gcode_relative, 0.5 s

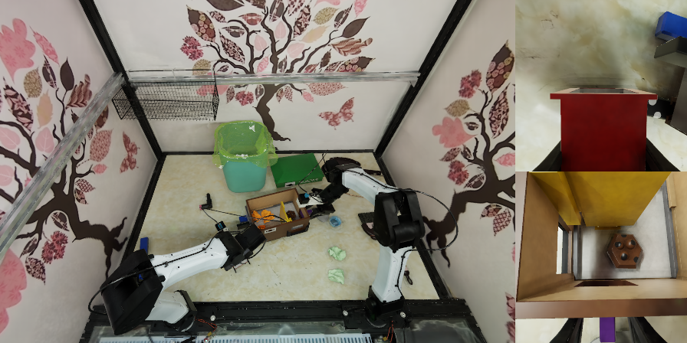R 345 -141 77, -12 53 -84, 97 25 1, 43. L 195 148 55, 38 8 -92, 47 -87 11, 60. Camera -124 62 889, 64 0 -76, -2 -100 -1

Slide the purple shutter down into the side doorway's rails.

T1 G91 G1 X0.0 Y0.0 Z-0.3 A0.0 B0.0 C0.0 S41.8
T2 G91 G1 X-0.2 Y0.3 Z-0.3 A0.1 B0.1 C-0.1 S18.7
